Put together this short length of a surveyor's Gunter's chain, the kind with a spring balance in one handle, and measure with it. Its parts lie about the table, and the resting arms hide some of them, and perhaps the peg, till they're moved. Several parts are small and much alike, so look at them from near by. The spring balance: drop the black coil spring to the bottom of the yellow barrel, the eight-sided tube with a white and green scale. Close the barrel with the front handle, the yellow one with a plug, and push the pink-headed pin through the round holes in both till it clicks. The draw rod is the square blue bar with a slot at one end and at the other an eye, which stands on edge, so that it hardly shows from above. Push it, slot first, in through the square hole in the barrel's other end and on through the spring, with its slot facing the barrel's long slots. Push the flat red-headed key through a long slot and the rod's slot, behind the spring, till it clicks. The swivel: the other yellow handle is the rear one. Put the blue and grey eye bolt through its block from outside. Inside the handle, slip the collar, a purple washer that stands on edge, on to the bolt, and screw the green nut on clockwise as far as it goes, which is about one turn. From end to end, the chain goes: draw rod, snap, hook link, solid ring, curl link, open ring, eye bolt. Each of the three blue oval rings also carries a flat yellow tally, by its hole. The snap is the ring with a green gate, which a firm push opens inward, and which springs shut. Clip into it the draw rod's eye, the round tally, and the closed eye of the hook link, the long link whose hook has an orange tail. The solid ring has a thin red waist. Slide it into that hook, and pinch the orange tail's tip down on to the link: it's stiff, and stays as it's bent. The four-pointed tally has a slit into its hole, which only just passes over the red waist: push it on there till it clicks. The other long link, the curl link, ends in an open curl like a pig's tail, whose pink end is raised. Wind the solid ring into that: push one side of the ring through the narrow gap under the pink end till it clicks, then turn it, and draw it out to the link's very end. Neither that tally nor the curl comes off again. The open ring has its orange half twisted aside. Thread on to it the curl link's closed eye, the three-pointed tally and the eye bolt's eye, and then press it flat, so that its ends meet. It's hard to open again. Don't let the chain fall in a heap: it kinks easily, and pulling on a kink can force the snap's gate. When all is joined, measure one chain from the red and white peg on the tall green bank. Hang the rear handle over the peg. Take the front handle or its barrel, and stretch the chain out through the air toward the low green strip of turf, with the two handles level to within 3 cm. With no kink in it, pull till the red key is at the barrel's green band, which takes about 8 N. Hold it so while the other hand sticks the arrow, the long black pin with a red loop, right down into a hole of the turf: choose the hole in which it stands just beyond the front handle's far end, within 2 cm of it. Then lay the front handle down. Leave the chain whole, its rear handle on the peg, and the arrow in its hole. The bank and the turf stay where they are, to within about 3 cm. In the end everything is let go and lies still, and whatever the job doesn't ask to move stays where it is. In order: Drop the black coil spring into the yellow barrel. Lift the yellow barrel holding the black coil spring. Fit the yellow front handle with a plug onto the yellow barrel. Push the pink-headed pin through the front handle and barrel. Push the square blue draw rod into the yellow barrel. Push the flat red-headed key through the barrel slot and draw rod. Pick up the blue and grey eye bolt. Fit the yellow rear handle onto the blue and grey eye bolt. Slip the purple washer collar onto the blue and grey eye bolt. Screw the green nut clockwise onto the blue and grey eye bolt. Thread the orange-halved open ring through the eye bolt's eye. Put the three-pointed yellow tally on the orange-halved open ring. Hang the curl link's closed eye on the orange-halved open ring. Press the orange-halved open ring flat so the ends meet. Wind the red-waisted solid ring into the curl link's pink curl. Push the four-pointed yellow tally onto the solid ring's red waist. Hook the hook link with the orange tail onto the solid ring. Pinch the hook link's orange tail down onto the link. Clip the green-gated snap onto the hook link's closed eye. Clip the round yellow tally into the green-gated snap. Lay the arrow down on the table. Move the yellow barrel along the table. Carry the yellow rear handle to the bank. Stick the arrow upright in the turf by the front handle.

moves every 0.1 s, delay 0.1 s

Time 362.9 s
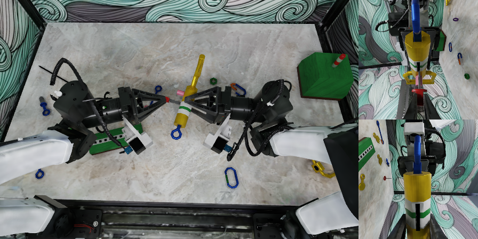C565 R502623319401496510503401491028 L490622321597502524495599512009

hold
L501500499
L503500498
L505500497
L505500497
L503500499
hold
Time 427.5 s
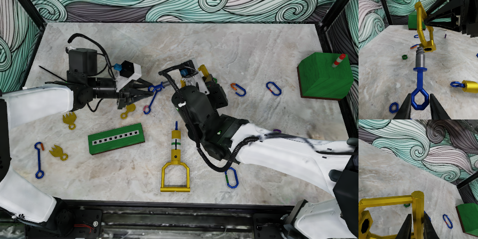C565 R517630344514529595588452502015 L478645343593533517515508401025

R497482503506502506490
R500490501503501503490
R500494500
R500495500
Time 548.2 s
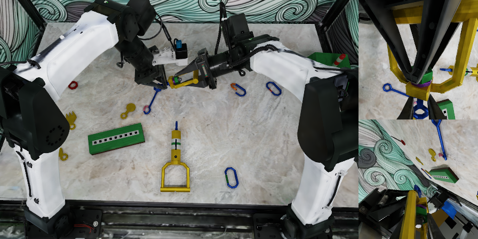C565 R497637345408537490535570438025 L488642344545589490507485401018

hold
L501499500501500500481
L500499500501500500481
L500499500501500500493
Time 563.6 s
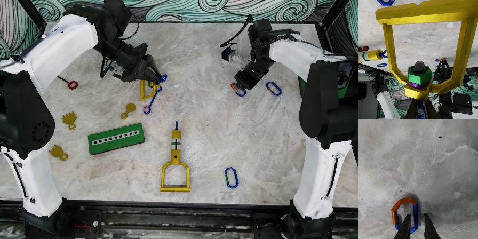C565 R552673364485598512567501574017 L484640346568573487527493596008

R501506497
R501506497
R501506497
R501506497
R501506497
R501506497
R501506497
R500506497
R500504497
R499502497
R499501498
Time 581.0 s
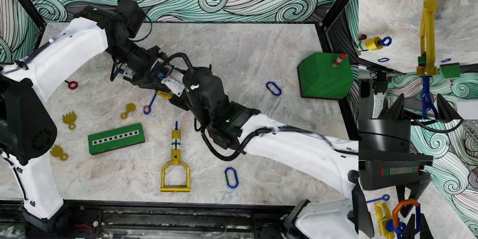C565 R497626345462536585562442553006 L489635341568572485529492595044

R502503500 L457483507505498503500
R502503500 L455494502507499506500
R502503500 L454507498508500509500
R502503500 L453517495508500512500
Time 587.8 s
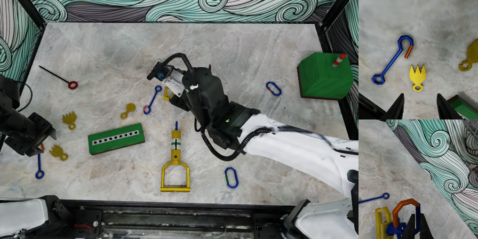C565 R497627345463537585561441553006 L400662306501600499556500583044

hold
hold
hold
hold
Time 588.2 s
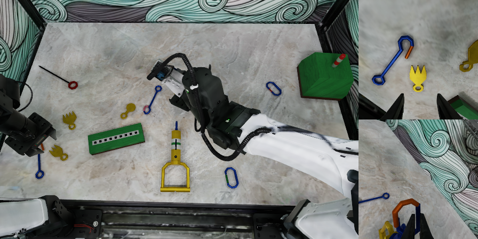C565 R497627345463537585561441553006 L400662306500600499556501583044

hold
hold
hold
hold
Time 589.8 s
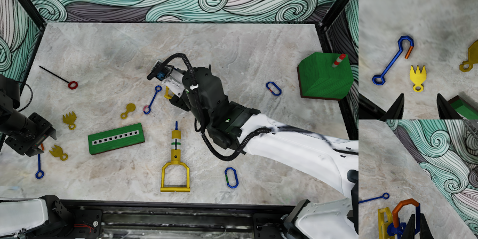C565 R497627345463537585561441553006 L400662306500600499556501583044

hold
hold
hold
hold
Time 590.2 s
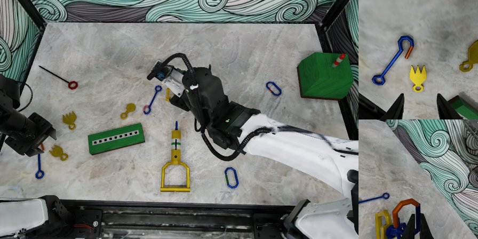C565 R497627345463537585561441553006 L400662306500600499556501583044

hold
hold
hold
hold
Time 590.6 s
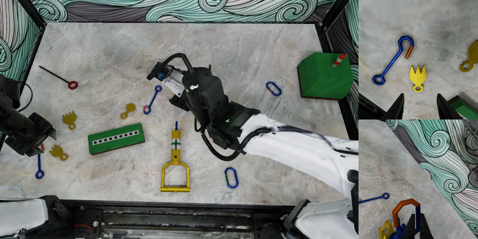C565 R497627345463537585561441553006 L400662306500600499556501583044

hold
hold
hold
hold
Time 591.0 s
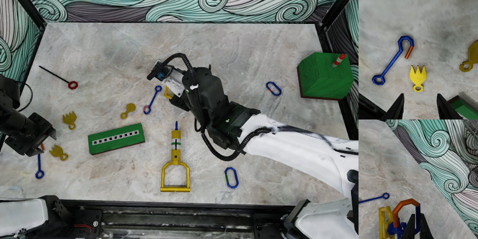C565 R497627345463537585561441553006 L400662306500600499556501583044

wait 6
L501508499
L503516498
L503515498
L502515500502499501500
L500512504503499502500
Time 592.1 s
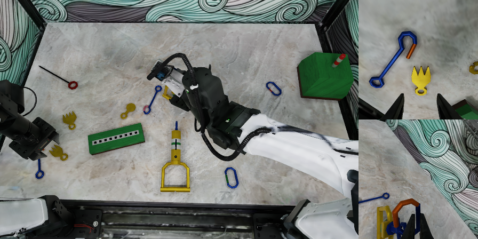C565 R497627345463537585561441553006 L401667304501600497556502583044

L500513503503499502500
L499508504502499501500
L499508505
L499508505
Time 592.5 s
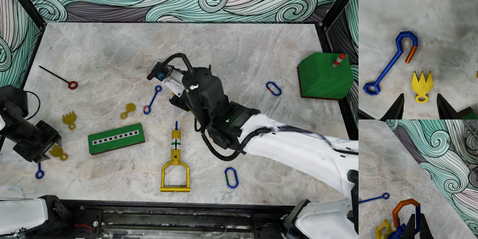C565 R497627345463537585561441553006 L401671304501600498556501583044

L500509504
L500509503
L500509503
L500507503
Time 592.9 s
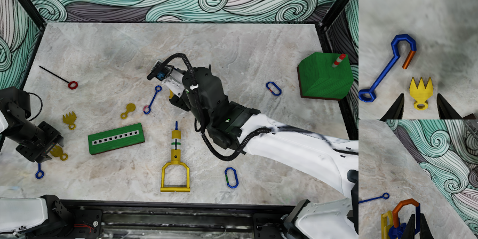C565 R497627345463537585561441553006 L401674304501600498556501583044

L500504503
L500501503
L500500502
hold
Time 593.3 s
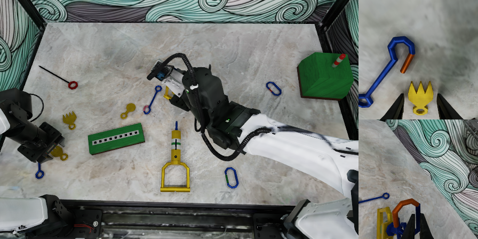C565 R497627345463537585561441553006 L400675304500600499556501583044

hold
hold
hold
hold
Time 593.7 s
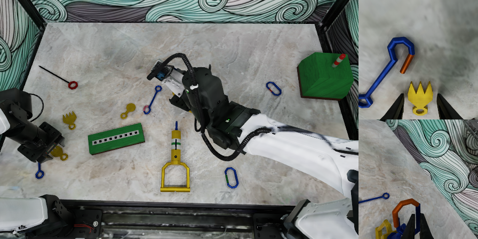C565 R497627345463537585561441553006 L400675304500600499555501583044

hold
hold
hold
hold
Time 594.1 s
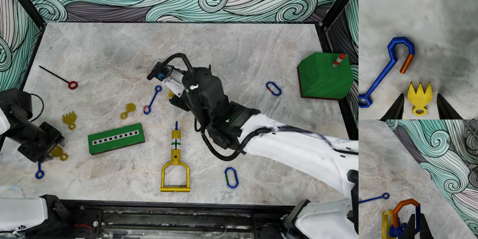C565 R497627345463537585561441553006 L401675305500600499555501584044

hold
hold
hold
hold
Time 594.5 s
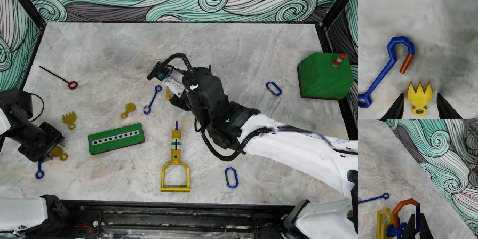C565 R497627345463537585561441553006 L401675305500600499555501584044

hold
hold
hold
hold
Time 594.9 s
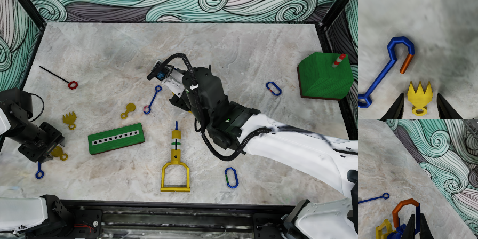C565 R497627345463537585561441553006 L401675305500600499555501584044

hold
hold
hold
hold
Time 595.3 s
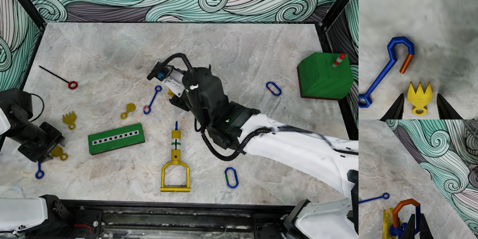C565 R497627345463537585561441553006 L401675305500600499555501584044

hold
hold
hold
hold
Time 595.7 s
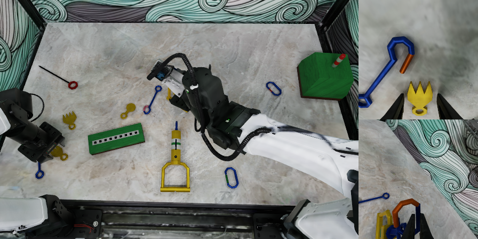C565 R497627345463537585561441553006 L401675305500600499555501584044

hold
hold
hold
hold
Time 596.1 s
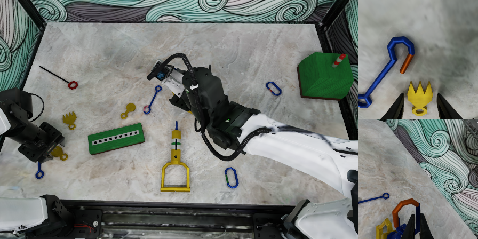C565 R497627345463537585561441553006 L401675305500600499555501584044

hold
hold
hold
hold
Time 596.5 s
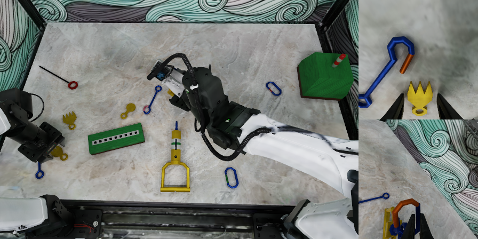C565 R497627345463537585561441553006 L401675305500600499555501584044

hold
hold
hold
L500500500500500500460
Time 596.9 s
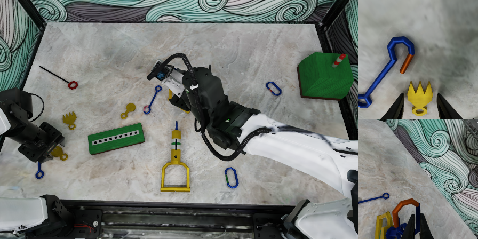C565 R497627345463537585561441553006 L401675305500600499555501584038

L500500500500500500460
L500500500500500500468
L500500500500500500468
L500500500500500500468
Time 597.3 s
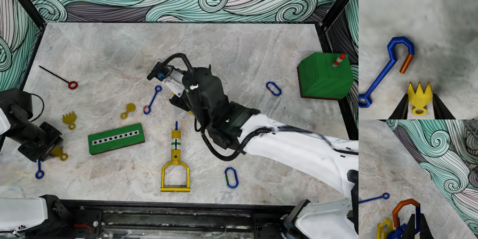C565 R497627345463537585561441553006 L401675305500600499555501584032

L500491500
L500482500
L512472512502498496490
L523465526504497492490
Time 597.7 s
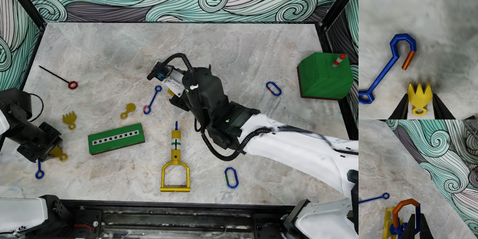C565 R497627345463537585561441553006 L401672304500600499555501584032

L533469533504496487490
L538477531503494484490
L538486525500493483490
L540489523498493482490
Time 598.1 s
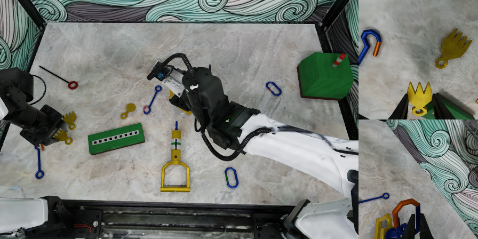C565 R497627345463537585561441553006 L410663315509599505554491584032

L540488526498493482490
L540486527499493482490
L541486527498493482490
L542486525497493482490
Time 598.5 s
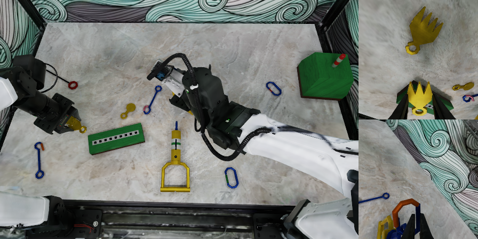C565 R497627345463537585561441553006 L421659323522597506548484586032

L541487525496494482490
L543486524495494482490
L544486524494494482490
L543486522494495482490
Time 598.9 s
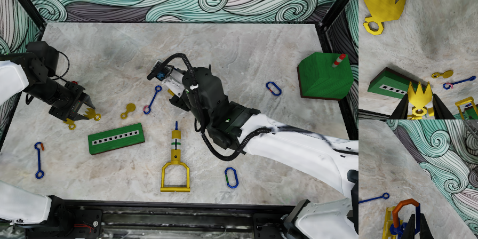C565 R497627345463537585561441553006 L433656331535594505543480588032

L544486521493495482490
L545486520492495481490
L545485519491495482490
L546485518490496481490
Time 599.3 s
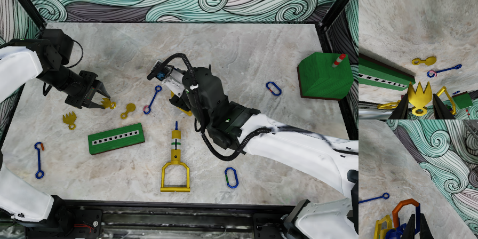C565 R497627345463537585561441553006 L447652338548588501537478590032

L546485517489496481490
L545485516489496482490
L546485514487497482490
L547484513486497482490
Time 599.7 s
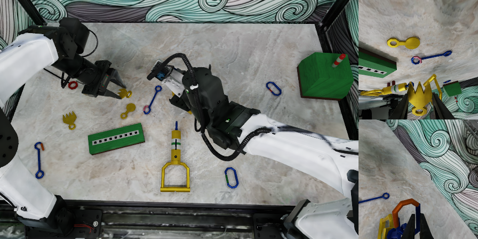C565 R497627345463537585561441553006 L458648343558582497533480592032

L547485513486498482490
L545485509485498483490
L542485506485498485490
L537485504486498486490
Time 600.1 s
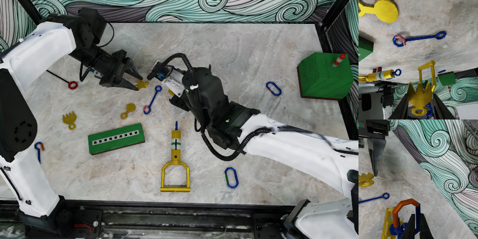C565 R497627345463537585561441553006 L471645347567574490531485594032

L531487503487498488490
L523490501489499490490
L523486497491499492490
L527481493492499493490
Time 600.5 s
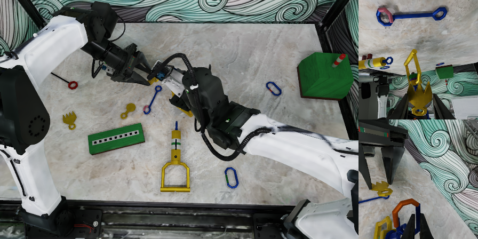C565 R497627345463537585561441553006 L478641348571569486529489595032

L523483493494499494490
L516486496495499494490
L507490499496499495490
L504490501497499495490
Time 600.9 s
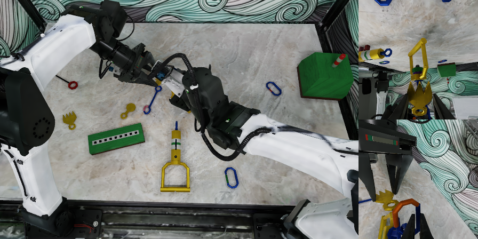C565 R497627345463537585561441553006 L483640346572568484530492595032

L504490502498499495490
L503491502498499495490
L503491502498499495490
L503491502498499495490
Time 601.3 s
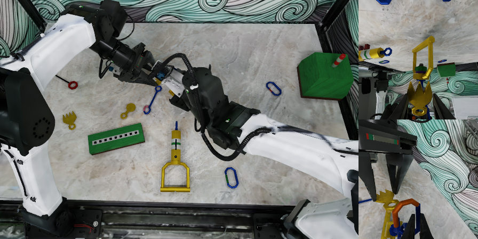C565 R497627345463537585561441553006 L483639346572568484529492595032

L503491502498499495490
L503491502498499495490
L503491502498499495490
L503491502498499495490
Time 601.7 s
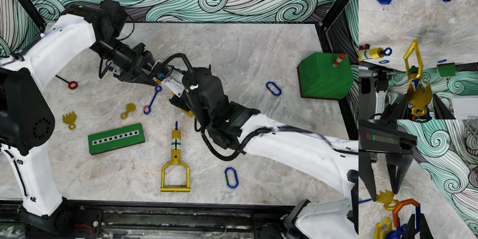C565 R497627345463537585561441553006 L483639346572568484529492595032

L503493501498500495490
L503496500498500497490
hold
L500502500
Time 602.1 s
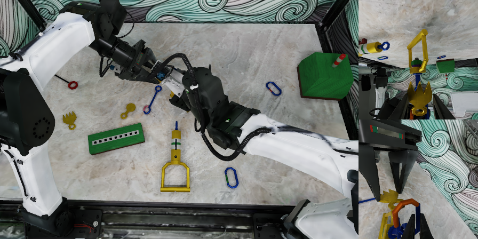C565 R497627345463537585561441553006 L484636346574565483529492595032

L500503500
L500503500
L500503500
L500503500
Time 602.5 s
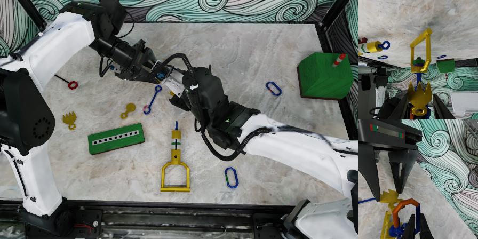C565 R497627345463537585561441553006 L484636346574565483529492595032

L500503500
L500503500
L500504500
L500504501
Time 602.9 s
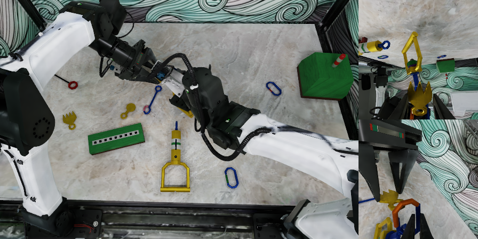C565 R497627345463537585561441553006 L484636346574565483529492595032

L500504501
L500504501
L500503501
L500502501
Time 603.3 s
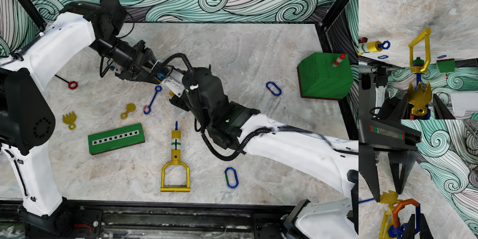C565 R497627345463537585561441553006 L484637346574565483529493596032

hold
hold
hold
hold
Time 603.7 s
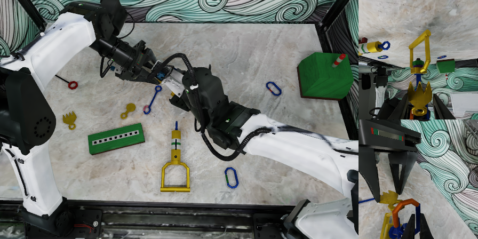C565 R497627345463537585561441553006 L485637346574565483529493596032

hold
hold
hold
hold
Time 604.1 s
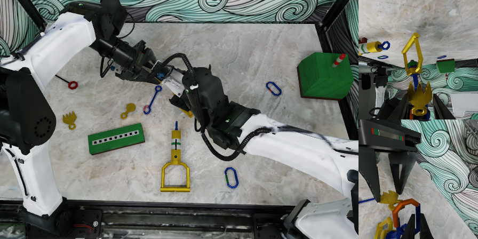C565 R497627345463537585561441553006 L485637346574565482529493596032

hold
hold
hold
hold
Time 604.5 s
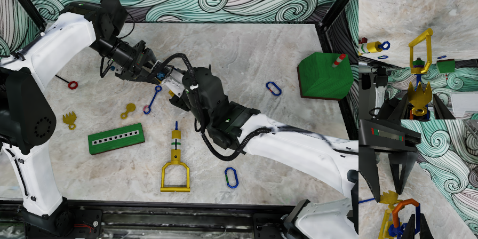C565 R497627345463537585561441553006 L485637346574565482529493596032

hold
hold
hold
hold
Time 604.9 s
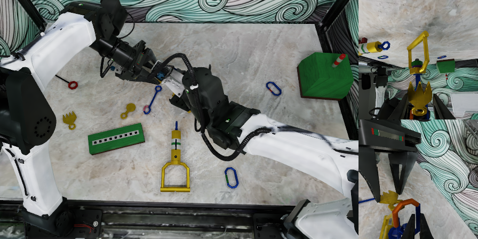C565 R497627345463537585561441553006 L485637346574565482529493596032

hold
hold
hold
hold
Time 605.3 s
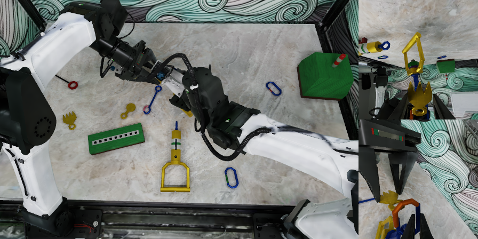C565 R497627345463537585561441553006 L485637346574565482529493596032

hold
hold
hold
hold
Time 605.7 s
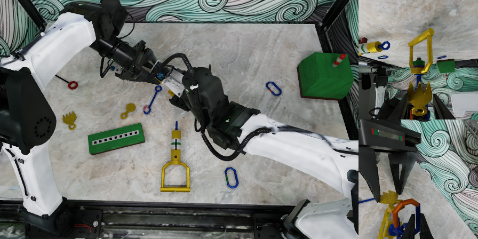C565 R497627345463537585561441553006 L485637346574565482529493596032

hold
hold
hold
hold
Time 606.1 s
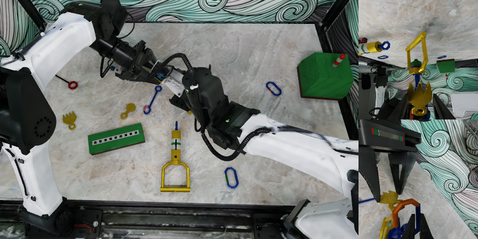C565 R497627345463537585561441553006 L485637346574565482529493596032

hold
hold
hold
hold
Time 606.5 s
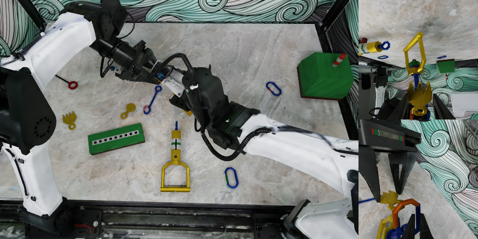C565 R497627345463537585561441553006 L485637346574565482529493596032

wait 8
L501498498500499500490
L502496497501498500490
L503496496
L503495494
L503492494
L503489494503499499490
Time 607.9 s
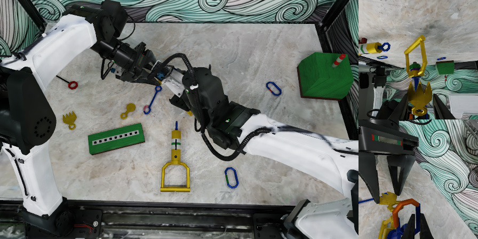C565 R497627345463537585561441553006 L485639346574564483527495596032

L503488494503500499490
L504489494503500499490
L504489494503501499490
L504490494503501499490
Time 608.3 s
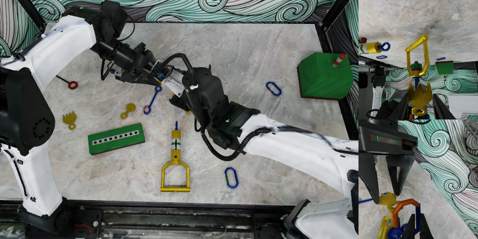C565 R497627345463537585561441553006 L485639346575564483526495597032

L504489494503501499490
L504489494503501499490
L504489494503501499490
L503489494503501499490
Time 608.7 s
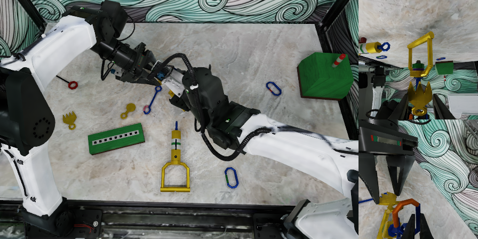C565 R497627345463537585561441553006 L485639346575564483526495597032

L503489494503501499490
L503490495503501499490
L502493496
L502494496
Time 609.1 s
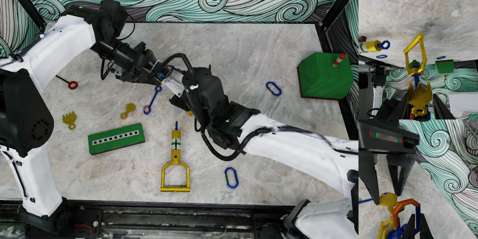C565 R497627345463537585561441553006 L485637346575564484526494596032

L502494496
L502495496
L502494496
L502495496
